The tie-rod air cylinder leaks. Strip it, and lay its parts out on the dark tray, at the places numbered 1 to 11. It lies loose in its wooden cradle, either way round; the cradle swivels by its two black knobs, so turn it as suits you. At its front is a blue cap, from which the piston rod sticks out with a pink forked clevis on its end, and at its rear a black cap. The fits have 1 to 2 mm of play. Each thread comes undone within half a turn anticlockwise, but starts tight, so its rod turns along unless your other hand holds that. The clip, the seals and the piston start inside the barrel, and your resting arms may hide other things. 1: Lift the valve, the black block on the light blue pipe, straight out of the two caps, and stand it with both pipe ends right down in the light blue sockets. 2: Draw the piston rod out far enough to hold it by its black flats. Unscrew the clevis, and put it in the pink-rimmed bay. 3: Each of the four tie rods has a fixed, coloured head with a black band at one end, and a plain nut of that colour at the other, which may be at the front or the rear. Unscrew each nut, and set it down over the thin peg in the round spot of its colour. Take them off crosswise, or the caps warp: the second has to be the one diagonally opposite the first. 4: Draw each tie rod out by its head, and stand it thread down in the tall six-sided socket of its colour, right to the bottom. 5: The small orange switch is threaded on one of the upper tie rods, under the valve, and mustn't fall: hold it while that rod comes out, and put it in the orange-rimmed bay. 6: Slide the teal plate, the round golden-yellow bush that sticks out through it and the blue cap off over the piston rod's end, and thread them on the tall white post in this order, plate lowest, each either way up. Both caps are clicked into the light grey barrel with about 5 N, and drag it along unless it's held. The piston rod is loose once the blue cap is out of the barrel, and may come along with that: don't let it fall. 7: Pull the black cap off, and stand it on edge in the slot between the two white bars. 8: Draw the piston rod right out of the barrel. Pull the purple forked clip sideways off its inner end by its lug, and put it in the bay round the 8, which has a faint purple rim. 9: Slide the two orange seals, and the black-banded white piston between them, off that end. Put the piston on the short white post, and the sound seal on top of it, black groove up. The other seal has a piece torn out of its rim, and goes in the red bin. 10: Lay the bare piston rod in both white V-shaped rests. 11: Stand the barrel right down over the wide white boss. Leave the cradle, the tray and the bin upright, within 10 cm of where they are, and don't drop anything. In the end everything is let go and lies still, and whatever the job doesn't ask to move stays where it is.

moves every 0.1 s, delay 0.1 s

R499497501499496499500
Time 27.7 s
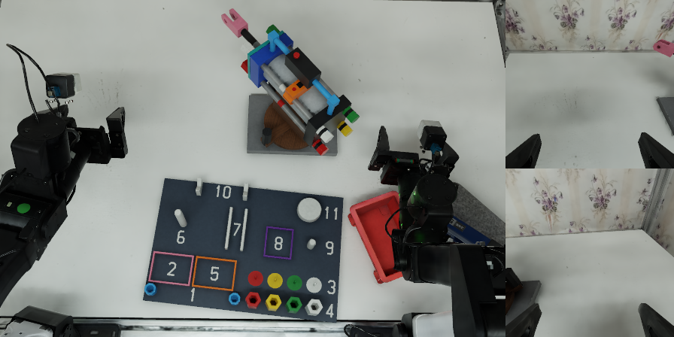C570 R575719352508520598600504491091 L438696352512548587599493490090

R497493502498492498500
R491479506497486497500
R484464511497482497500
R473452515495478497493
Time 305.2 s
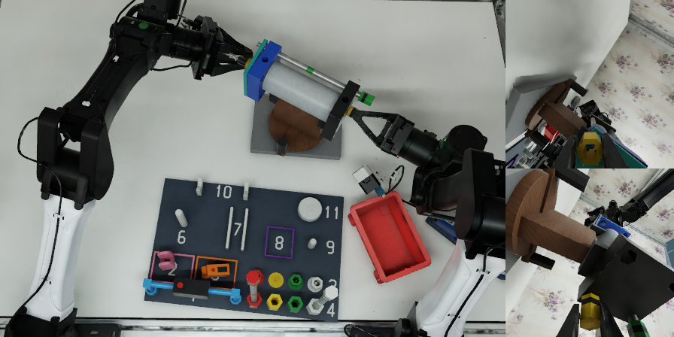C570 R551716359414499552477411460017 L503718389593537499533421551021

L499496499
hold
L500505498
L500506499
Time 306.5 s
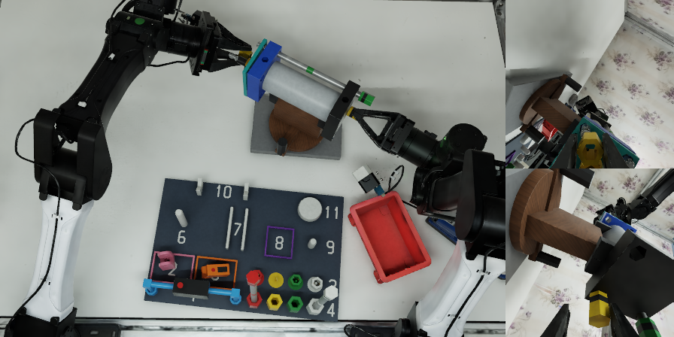C570 R553717360416500555477409465035 L502713390593536499532420551021

R524495477498495503500 L480512512500497503490
R515495480495495504500 L482512512501497503490
R506496484493495506500 L483515511501497504490
R499494486491495507500 L483520508504500504490
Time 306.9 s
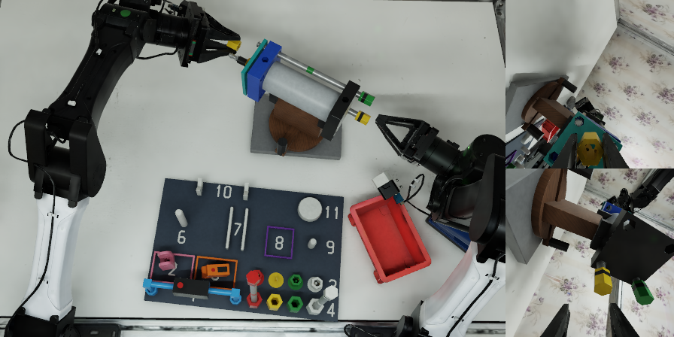C570 R562718357419500559479407471035 L497711393593537503530419550021

R496494486489495508500 L483520506508504504490
R498494487487496509500 L482520500514508503490
R498494488486497510500 L482520491517511503490
R499495489485497511500 L484520478519514502490
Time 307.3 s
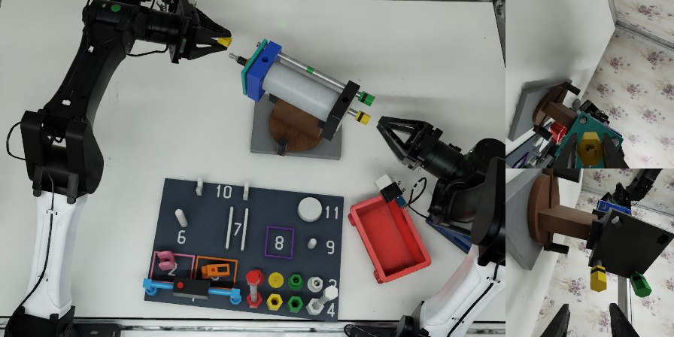C570 R562717355419500559487402482035 L492711395593538503533415540021

R499496490484498511500 L487517469520515501490
R499495491483498512500 L493504460524517499490
R499495491483499512500 L498489457529518497490
R498496492487499509500 L501482471526514496490
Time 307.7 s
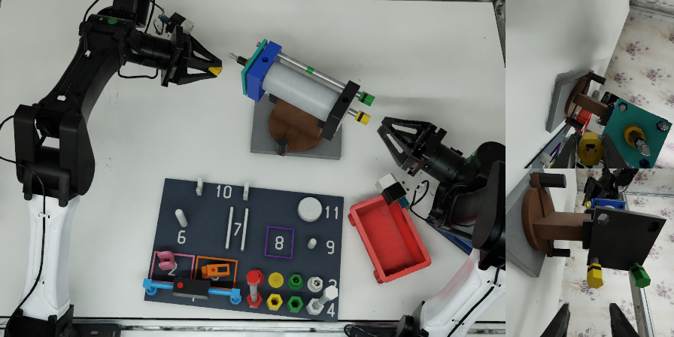C570 R563717354420501561498400498035 L488721384592539495539412526021

R498497493487499510500 L504485471525514496490
R498496493486499511500 L505493468524514496490
R497496493488499509500 L504500469518512497490
R496495493488499510500 L508499465519513497490
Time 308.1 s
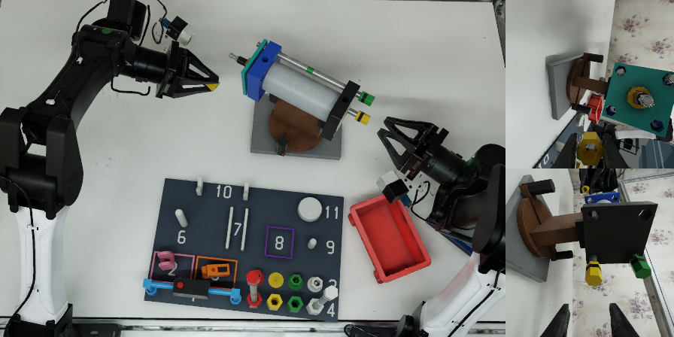C570 R563717353422501563509401513035 L487718374592537491538407503021

R495494493487499510500 L510498463521514496490
R495496493488498510500 L510497465519513496490
R495495493487499511500 L512497464520514496490
R495496494486499512500 L513498463520514495490
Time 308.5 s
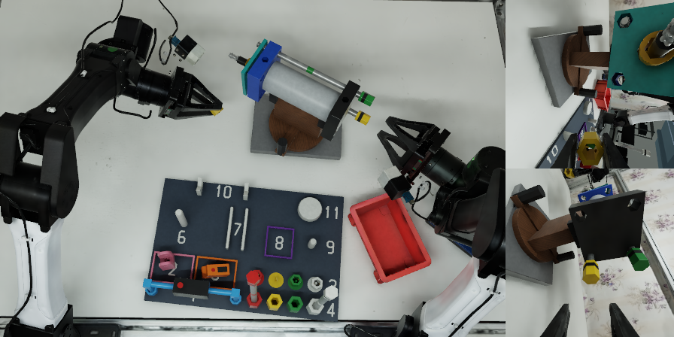C570 R564717353424502565519405525035 L489719363592537485535407486021

R495495493487499511500 L511500463518513496490
R494494494487499511500 L513500462518514496490
R493494493486499512500 L514500462519514496490
R492495493487499512500 L513501465518513496490
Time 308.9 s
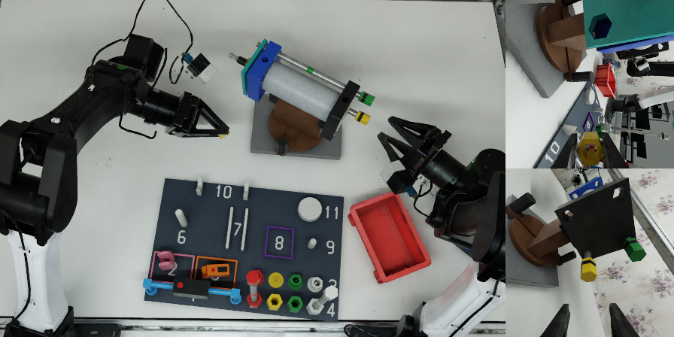C570 R564717352427503568530412536035 L492720351590537478529409469021

R491497493485499513500 L514502463518514496490
R490496494485499513500 L515504463519514496490
R491494494487499512500 L513504466517513497490
R491494494487499513500 L514505464517514497490
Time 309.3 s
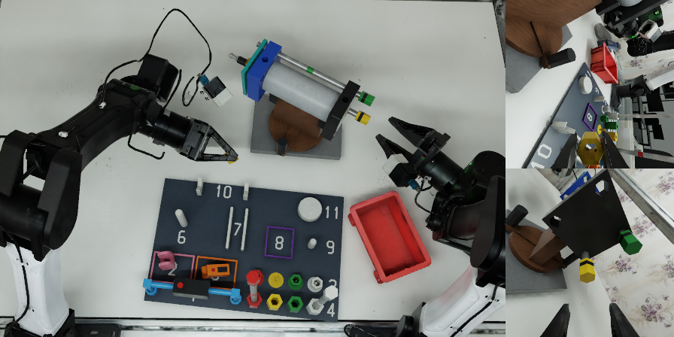C570 R563717352429504570542422547035 L497722339588537471521414454021

R491496494485499514500 L515506465519514497490
R491496494487499513500 L511507470517512498490
R490495494487499513500 L512509468518513499490
R490494494485500515500 L514509468519514499490
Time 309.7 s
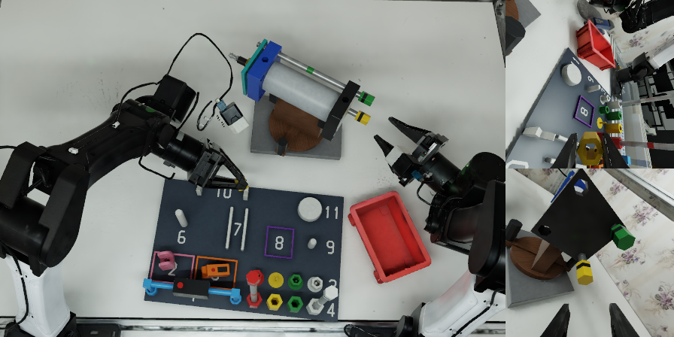C570 R563716352432505573553435555035 L501723327585538463510420441021

R491495494488499512500 L510509473516511500490
R491494494487500514505 L512510469517513500490
R491495494485500516505 L512511468519514499490
R490495494488499513500 L508509477516511500490
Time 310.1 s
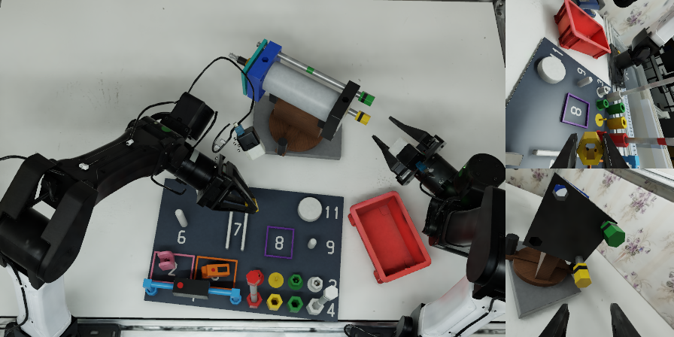C570 R562716352434507575563451560038 L505725317580542457500428430021

R490494494488499514500 L510510475518513500490
R491494494486500515500 L511510474519514500490
R490495493484501518500 L511512470521517500490
R490494493483502520500 L511513467522518500490
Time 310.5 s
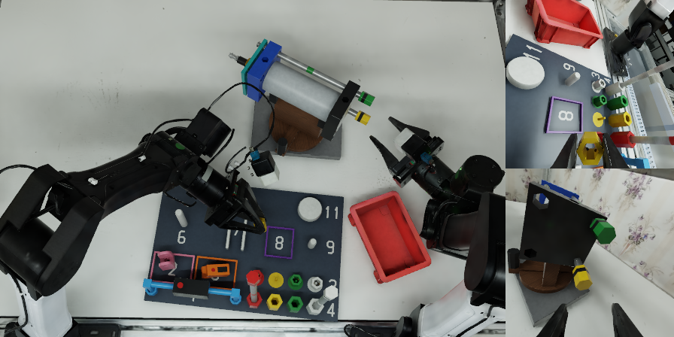C570 R561716351437508577572469562040 L509726308575547453488439421021

R490494493482502521500 L510513470523518501490
R490494494482503521500 L507514473523518501490
R491492494483503521505 L506513477524518501490
R491493494483503521505 L504513479524518501490
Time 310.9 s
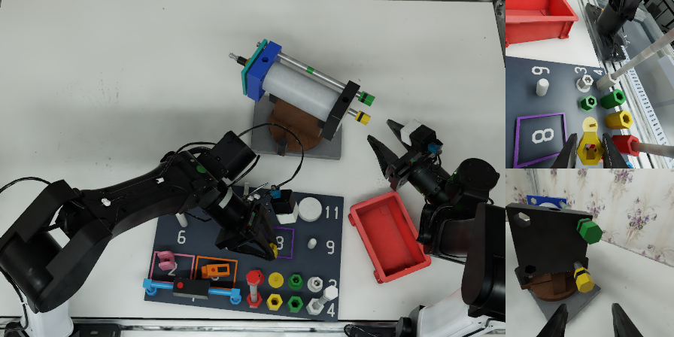C570 R560715350440510580580495560041 L514729297566555449471456415021

R491494494482503522500 L502512482524518502490
R491494494483504522500 L501511485524518502490
R491494494483504522500 L501509489524518502490
R492494494483504522500 L501508493524518501490
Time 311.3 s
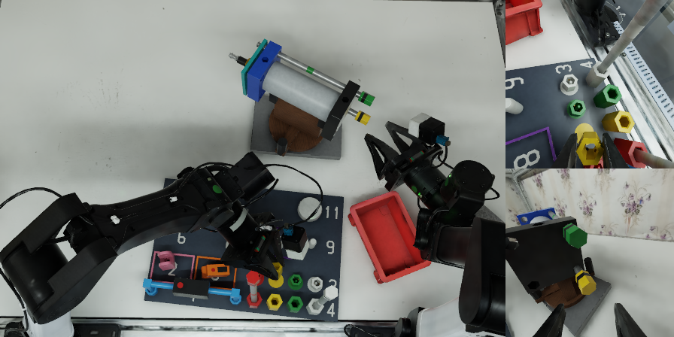C570 R559715350444513582582522552044 L515732289557565450455473415021

R492494494484504523500 L500507496523517501490
R492494494484504523500 L498507499523517502490
R492495493484504523500 L497506501521515502490
R492493494485505523500 L497505503519513502490
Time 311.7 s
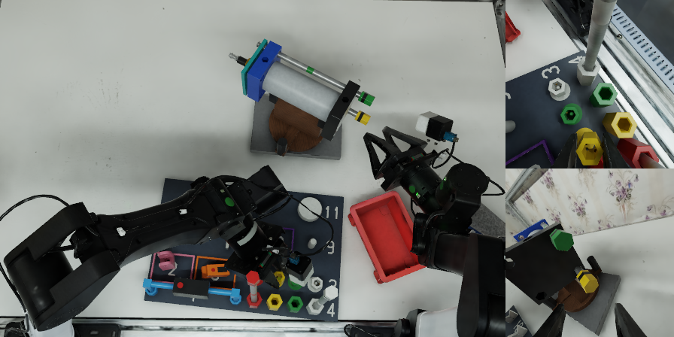C570 R559714349448516584579548539044 L516734287549574454441490420021

R492493494486505523500 L497503504513509501490
R492494495486505523500 L497502504509505501490
R493494495486505524500 L498500504506503501490
R493493495487506524500 L498499503505502501490
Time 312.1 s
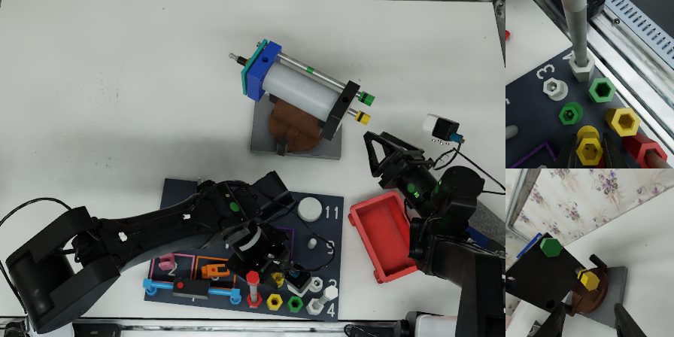C570 R558714348453518586569569523044 L516736287545579458434498425021

R492492495487506524500 L498498502504502501490
R492493496487506524500 L499498502503501501490
R493493497488506524500 L499498501
R493494497488506524500
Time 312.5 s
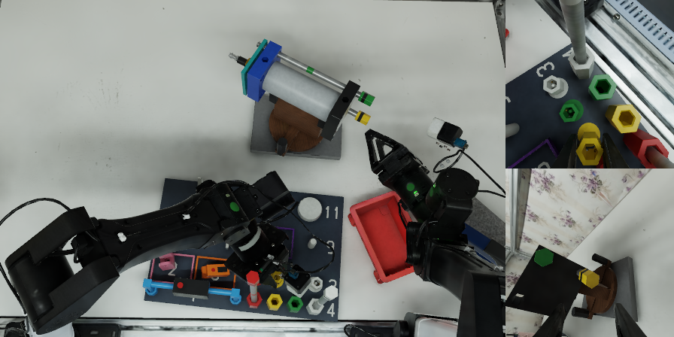C570 R558713347457520588553585506044 L516736287544580460434499425021

R493495498488507524500
R492493499489507524500
R492493500489507524500
R493493501489507525500
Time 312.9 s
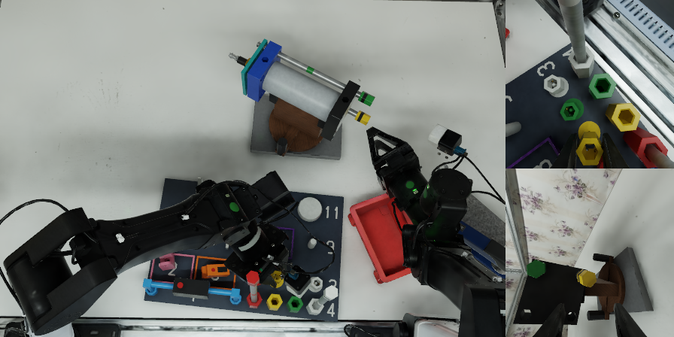C570 R557714347461524589532594489044 L515735287544581461433500425021

R493493502490508525500
R492491504491508525500
R492489507493508525500
R492488509494509525500
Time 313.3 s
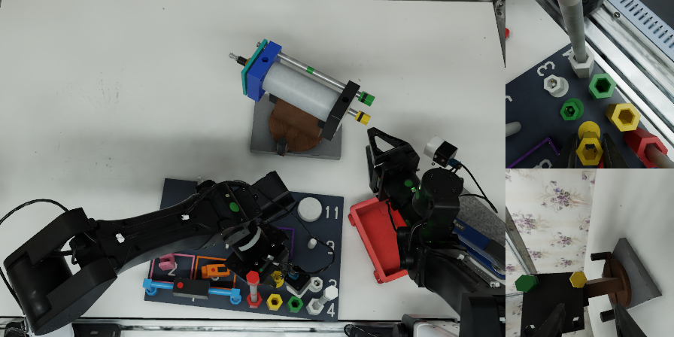C570 R557716347466528590508596473044 L515735287544581461433500425021

R492486511496508522500
R492486512497506520500
R493486510500503514500
R494487508502500509500
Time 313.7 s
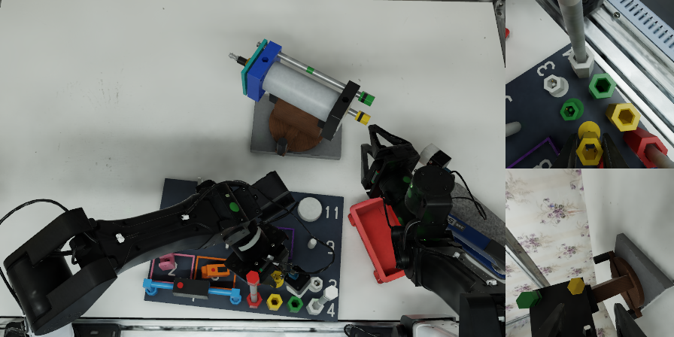C570 R557716349470529591486593466044 L515735287544581461433500425021

R492487506503498505500
R492487505504497503500
R491486505505496502500
R491485505506496502500
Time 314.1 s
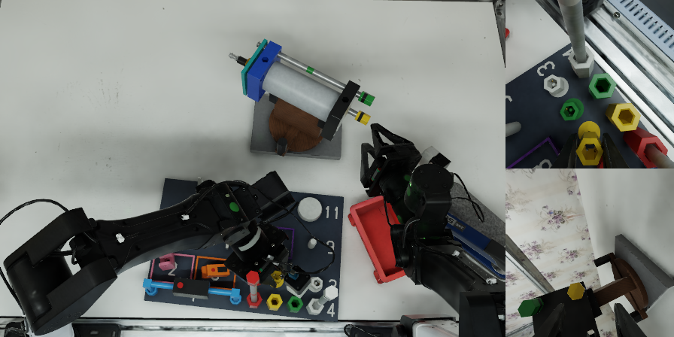C570 R557716349472530591481591464044 L515735287544581461433500425021

R491486505506496502500
R493488503505497501500
R495491502504497501500
R497494501502498501500
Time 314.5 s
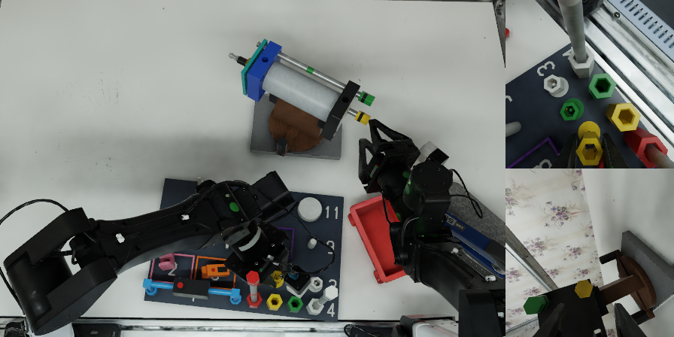C570 R556714350470527592481592466044 L515735287544581461433500425021

R499496500
hold
hold
hold
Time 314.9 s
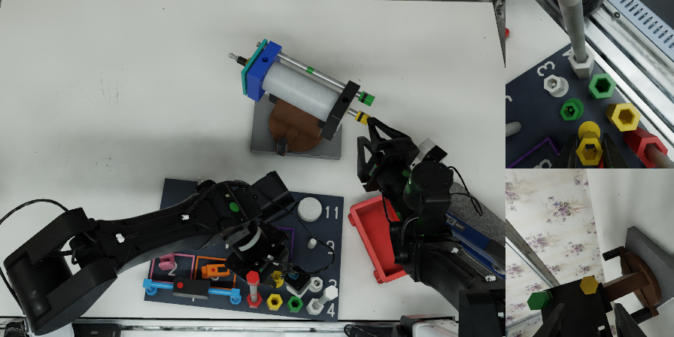C570 R555713351468525591481593468044 L515735287544581461433500425021

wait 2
L500503501
L499506502
L499507503
L498507502
R500503499 L498507501
